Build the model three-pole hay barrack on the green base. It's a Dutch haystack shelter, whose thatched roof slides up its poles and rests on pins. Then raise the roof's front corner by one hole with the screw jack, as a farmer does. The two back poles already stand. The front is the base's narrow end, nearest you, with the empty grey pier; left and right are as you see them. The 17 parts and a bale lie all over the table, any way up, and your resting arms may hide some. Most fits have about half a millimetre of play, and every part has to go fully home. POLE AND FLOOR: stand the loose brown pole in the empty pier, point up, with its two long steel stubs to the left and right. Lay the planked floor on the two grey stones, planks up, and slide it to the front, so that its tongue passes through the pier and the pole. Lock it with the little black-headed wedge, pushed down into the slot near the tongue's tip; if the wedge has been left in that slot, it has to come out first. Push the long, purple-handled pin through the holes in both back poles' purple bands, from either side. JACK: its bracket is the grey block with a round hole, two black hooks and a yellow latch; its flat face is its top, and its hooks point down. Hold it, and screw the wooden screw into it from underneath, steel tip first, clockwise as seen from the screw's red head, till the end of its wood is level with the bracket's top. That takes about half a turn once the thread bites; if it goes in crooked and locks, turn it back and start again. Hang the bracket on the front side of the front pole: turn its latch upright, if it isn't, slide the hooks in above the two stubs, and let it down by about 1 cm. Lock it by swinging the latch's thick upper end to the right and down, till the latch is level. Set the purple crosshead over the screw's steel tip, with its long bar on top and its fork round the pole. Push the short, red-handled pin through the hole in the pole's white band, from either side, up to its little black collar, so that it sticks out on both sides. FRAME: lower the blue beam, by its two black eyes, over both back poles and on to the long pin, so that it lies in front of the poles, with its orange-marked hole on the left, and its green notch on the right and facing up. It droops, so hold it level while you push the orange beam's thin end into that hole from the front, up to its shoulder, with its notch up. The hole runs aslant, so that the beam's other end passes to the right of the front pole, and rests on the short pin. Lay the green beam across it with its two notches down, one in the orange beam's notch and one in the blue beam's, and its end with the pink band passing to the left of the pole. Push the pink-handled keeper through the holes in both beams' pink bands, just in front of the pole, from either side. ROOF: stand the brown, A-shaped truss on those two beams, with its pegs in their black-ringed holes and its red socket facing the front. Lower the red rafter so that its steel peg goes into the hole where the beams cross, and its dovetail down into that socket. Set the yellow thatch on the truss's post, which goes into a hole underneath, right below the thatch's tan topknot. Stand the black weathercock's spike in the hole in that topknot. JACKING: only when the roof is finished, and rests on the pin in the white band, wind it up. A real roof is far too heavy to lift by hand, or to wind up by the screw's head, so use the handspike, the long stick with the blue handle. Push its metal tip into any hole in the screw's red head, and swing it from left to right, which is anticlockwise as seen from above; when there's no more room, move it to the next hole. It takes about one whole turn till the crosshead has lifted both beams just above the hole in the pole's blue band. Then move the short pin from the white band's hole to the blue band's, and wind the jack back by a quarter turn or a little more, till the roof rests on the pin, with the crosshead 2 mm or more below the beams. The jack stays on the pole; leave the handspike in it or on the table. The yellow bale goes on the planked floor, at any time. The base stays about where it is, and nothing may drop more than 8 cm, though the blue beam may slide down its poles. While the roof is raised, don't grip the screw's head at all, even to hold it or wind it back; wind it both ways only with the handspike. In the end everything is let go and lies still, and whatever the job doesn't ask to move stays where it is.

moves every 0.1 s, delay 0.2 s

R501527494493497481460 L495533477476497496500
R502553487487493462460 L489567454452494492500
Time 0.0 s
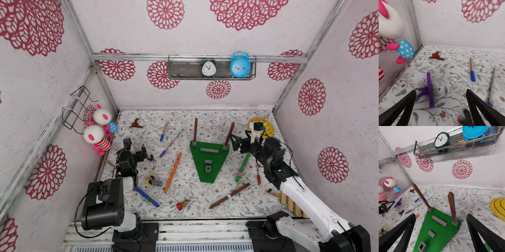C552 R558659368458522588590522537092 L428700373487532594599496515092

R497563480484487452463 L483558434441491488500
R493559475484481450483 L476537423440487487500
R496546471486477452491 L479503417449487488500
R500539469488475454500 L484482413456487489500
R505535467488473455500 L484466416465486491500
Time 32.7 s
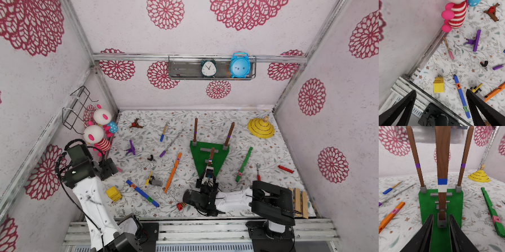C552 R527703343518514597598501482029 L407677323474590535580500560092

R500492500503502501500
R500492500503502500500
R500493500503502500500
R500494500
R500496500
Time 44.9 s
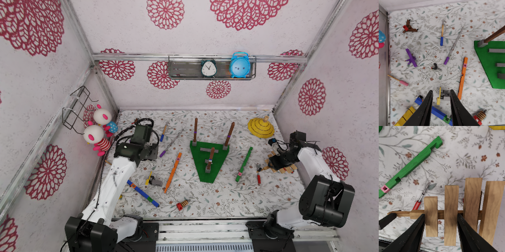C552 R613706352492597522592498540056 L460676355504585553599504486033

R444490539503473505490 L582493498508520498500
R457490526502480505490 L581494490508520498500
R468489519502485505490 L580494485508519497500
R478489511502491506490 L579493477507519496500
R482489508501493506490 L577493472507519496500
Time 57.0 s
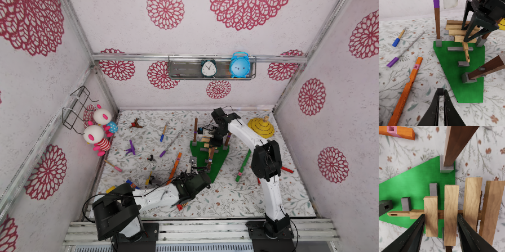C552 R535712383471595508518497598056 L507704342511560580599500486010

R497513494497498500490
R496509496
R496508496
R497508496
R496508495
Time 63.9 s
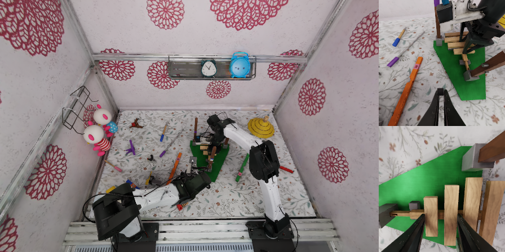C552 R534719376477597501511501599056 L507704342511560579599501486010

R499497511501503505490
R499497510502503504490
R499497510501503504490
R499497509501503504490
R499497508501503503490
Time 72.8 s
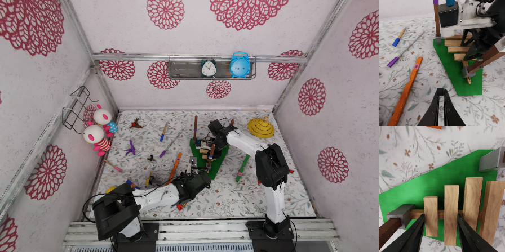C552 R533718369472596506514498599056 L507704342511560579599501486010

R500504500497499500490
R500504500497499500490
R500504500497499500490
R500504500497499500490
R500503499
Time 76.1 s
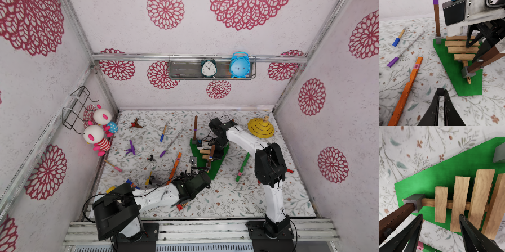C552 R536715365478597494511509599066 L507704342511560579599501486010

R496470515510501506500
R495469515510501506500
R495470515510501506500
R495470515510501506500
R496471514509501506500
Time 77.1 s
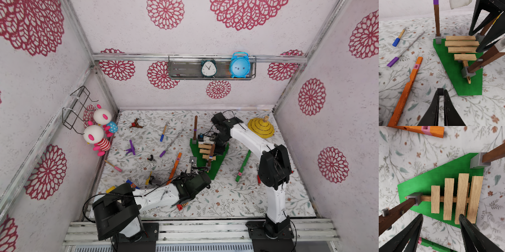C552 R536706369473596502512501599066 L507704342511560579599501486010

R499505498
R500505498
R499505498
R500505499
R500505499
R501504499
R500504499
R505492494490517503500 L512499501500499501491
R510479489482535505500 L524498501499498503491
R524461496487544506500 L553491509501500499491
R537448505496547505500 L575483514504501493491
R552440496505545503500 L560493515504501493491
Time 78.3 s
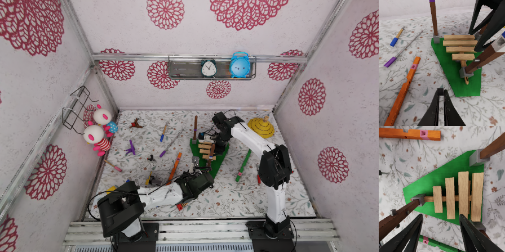C552 R536704367471596499527509596066 L512705343510561579599502486010

R561436484510543501500 L538506512504500496491
R567445472512543498500 L511516508502498499491
R569454471514543498500 L503517507502498499491
R569469467514543498500 L499513506502498499491
R569476464515544499500 L495513505501497501491
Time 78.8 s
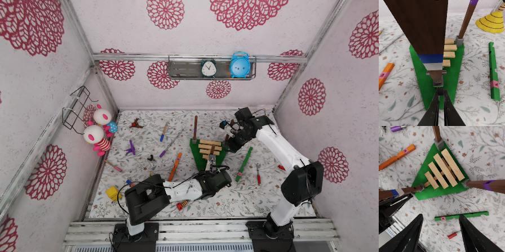C552 R556685362471594519572508569066 L531707346516559579598498482010

R562484464515539499500 L494511504501497502491
R555489465515535500500 L494508504501497502491
R541494475512527500500 L494504504
R531497484510521500500 L494503504
R520499493507515499500 L494503504
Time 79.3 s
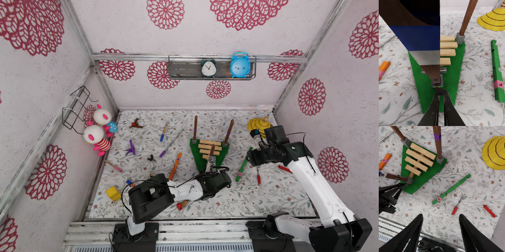C552 R578678344485589542595501531066 L531710346516559579598498482010

R516501495506511499500 L495503503
R512498499505508499500 L497503502
R510496502505506498500 L498501501
R508494504505505498500
R508495504505505498500
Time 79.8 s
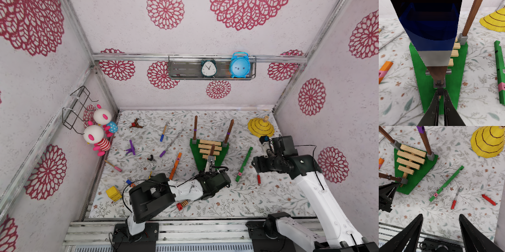C552 R583680339489588546598502520066 L530711347513558580599499485010

R507495504505505498500
R507495504505504498500
R506495503504503498500
R504497502503502499500
R503499502
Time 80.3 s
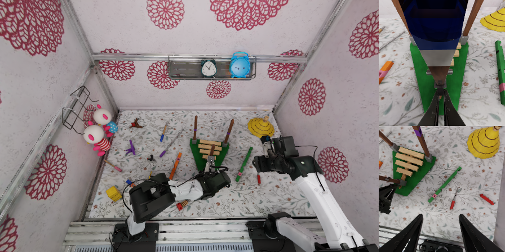C552 R584679340491587549599501517066 L530711347513558580599499485010

hold
hold
hold
hold
hold
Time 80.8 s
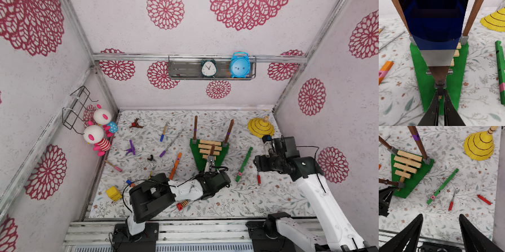C552 R585678341492586551599500515066 L530711347513558580599499485010

L500499500500502499491
L499498500499503499491
L500497500499503499491
L503494500500503499491
L505492499500503498491
L506492499500503498491
L505492499500503498491
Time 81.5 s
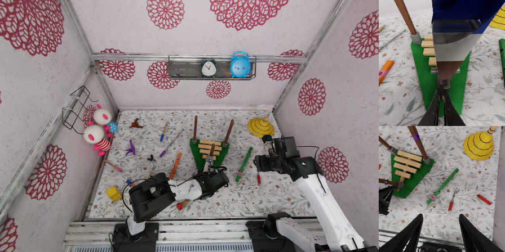C552 R585678341492586551599500515066 L528712348512559580599500485010

L505492499500503498491
L505492499500503498491
L504493499
L502496500
hold
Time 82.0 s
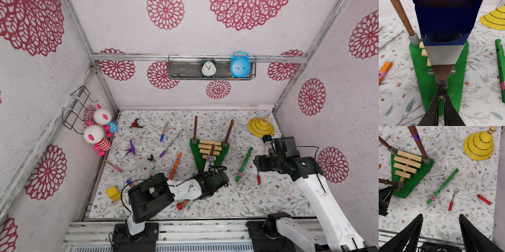C552 R585678341492586551599500515066 L529711348515559580598499483010

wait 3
L498504500
L498507500499499502491
L498507500
L499506500
L499506500
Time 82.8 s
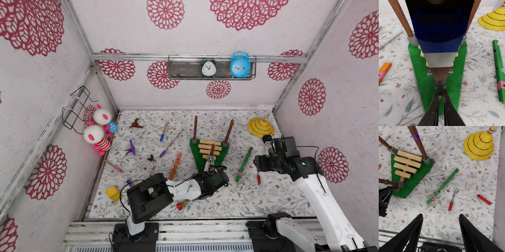C552 R585678341492586551599500515066 L529710348516558580598498482010

L499506500
L499506500
L499506500
L499506500
L499505500
L500504501
L500503501
hold
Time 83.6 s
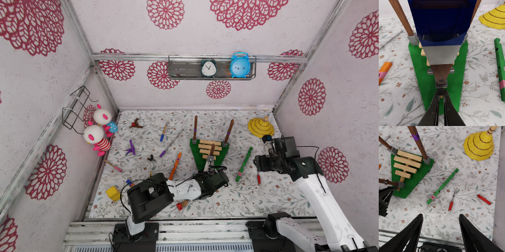C552 R585678341492586551599500515066 L529712347515559579598499482010

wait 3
L502500502
L503501502
L504501503
L506502503501500499491
L505505503
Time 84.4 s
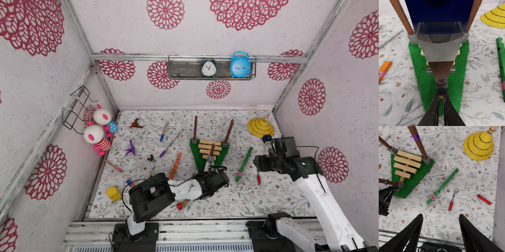C552 R585678341492586551599500515066 L529712348514559579599500483010

L505507502
L505510502
L504511503
L502512502499501499491
L501513501498501500491
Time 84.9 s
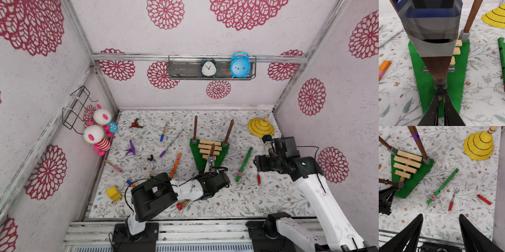C552 R585678341492586551599500515065 L530714348513558580599500484010

L500512501
L500510501
L500509501
L500508501
L500508501
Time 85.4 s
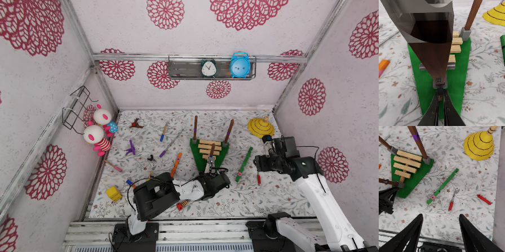C552 R585678341492586551599500515065 L530715348512558580599501484010

L500508501
L501508501
L500507501
L500507501
L500507501
L500507501
L500507501
L500507501
L500507501
L500507501
L500503501499501499491
L500500500500500500491
L500500500500500500517
L500500500500500500517
L500500500500500500513
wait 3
L494497493500499501500
L488495486499497503500
L489488479499498502500
L491480474
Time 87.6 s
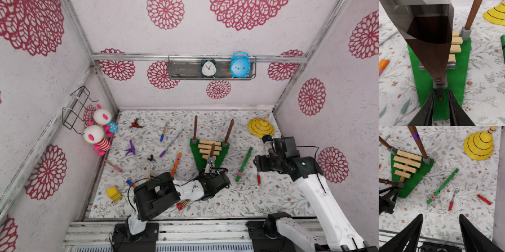C552 R585679341492586551599500515065 L529716348512559580599502485026

L495474475502500499500
L495475479
L495480485502500499500
L496485487502501500500
L496487490
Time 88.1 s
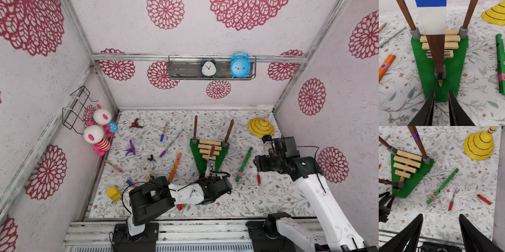C552 R585679341492586551599500515065 L529712341511560579599501485026

L496488492
L495488494
L495489494
L495489494
L495489494
L496491495
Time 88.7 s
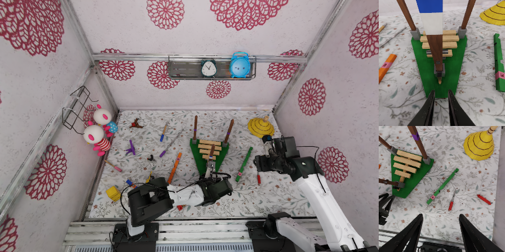C552 R585679341492586551599500515065 L529711340512560579599501484026

L496496497
L497501499
L498502499
hold
hold
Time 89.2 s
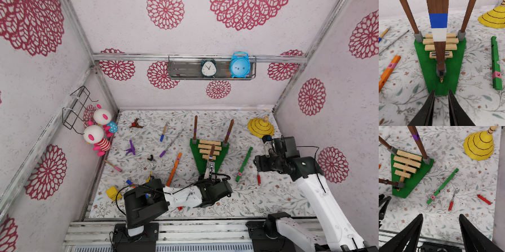C552 R585679341492586551599500515065 L528708339512558581599502484026

hold
L514482516519498489516
L527463532538496478516
L519493533537497485509
L507529527528498497500
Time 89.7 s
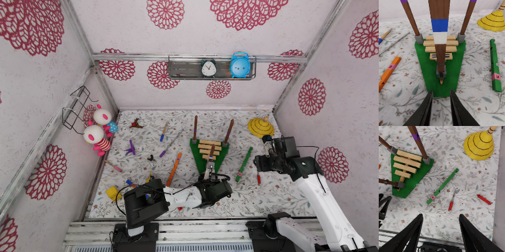C552 R585679341492586551599500515065 L529706340513551585599499485037

L500535522518498502500
L500522520511499501500
L506497524508499496500
L507493524506499495500
L505500522504499497500
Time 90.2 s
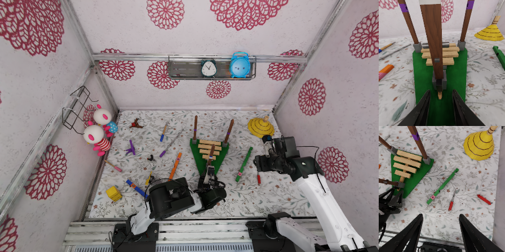C552 R585679341492586551599500515065 L530717347513528595599503486041

L503506519502499499500
L503507513
L505505509
L506504507
L506505506
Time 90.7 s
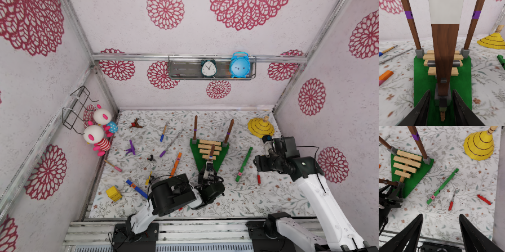C552 R585679341492586551599500515065 L529716353511524596599501489041

L505505506
L505505505
L503503502
L503501501
L502500500
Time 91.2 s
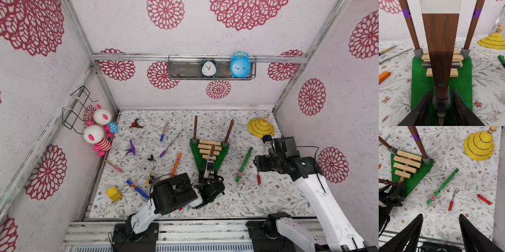C552 R585679341492586551599500515065 L530717354511524597599501489041

hold
hold
L500501500500500500460
L499501500500500500460
L500501500500500500473
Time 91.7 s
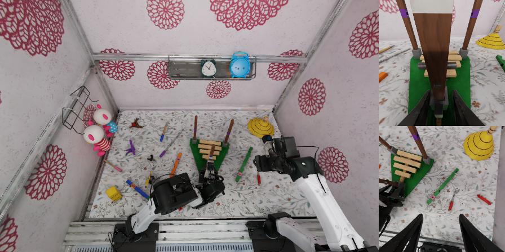C552 R585679341492586551599500515065 L531717354512524596599500488034

L501501500500500500473
L501501500500500500473
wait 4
L499501497
L497501494500499500490
L497501492
L497501489
L495501488
L495501486
L497500483
L498500480500500500490
L498500481
L498500481
L498500483
L498500483
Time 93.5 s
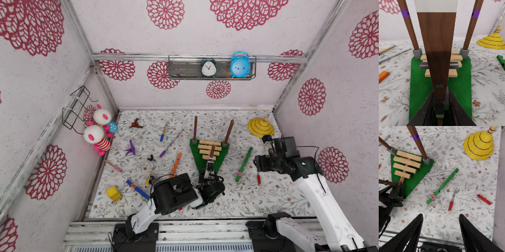C552 R585679341492586551599500515065 L530717354511523597599500488027

L498500483
L498500484
L498500484
L498500484
L498500484
L498500483
L498500484
L498500484
L498500484
L497500482
L495500481499499500490
L495500480
L495500479
L495500479
L495500479
L495500479
L495499479
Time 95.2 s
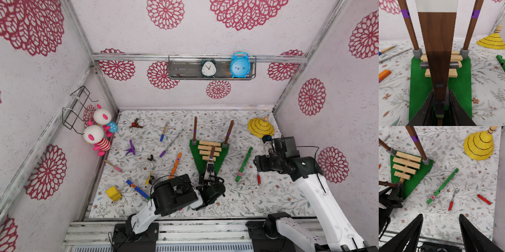C552 R585679341492586551599500515065 L530717352511523597599500489027

L496499479
L497498479499501501490
L497498481
L497498482
L498498483
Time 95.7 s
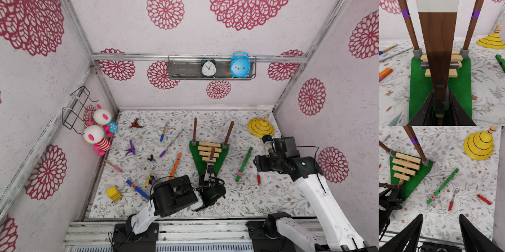C552 R585679341492586551599500515065 L530717351510523597599500489027

L498498483
L498498483
L498498483
L498498483
L498498483
L498498483
L498498483
L498498483
L498498483
L498498483
L499499492500501500490
L500500500
L501500499500500500515
L501500499500500499515
L502500497500501499514
L501499497
L501499497
